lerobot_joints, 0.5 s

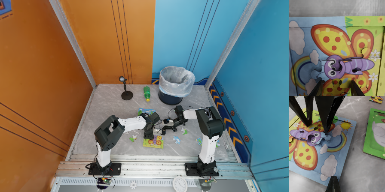R joints 14 115 57 -31 -55 -89, 271 -92 19, -20 80 -57, 97 24 0, 0. L joints -50 108 67 -40 10 46, 211 4 22, -4 -24 -97, -99 13 1, 39. Camera -122 48 897, 64 1 -77, 1 -100 -1
{"right_j1.pos": 14.4, "right_j2.pos": 115.2, "right_j3.pos": 57.0, "right_j4.pos": -30.9, "right_j5.pos": -55.5, "right_j6.pos": -89.1, "right_grip.pos": 0, "left_j1.pos": -50.4, "left_j2.pos": 108.5, "left_j3.pos": 67.4, "left_j4.pos": -39.8, "left_j5.pos": 10.3, "left_j6.pos": 46.1, "left_grip.pos": 42}

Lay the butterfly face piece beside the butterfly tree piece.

{"right_j1.pos": 14.4, "right_j2.pos": 115.6, "right_j3.pos": 56.6, "right_j4.pos": -31.6, "right_j5.pos": -51.8, "right_j6.pos": -89.1, "right_grip.pos": 0, "left_j1.pos": -50.3, "left_j2.pos": 107.6, "left_j3.pos": 67.4, "left_j4.pos": -39.5, "left_j5.pos": 10.4, "left_j6.pos": 46.1, "left_grip.pos": 38}
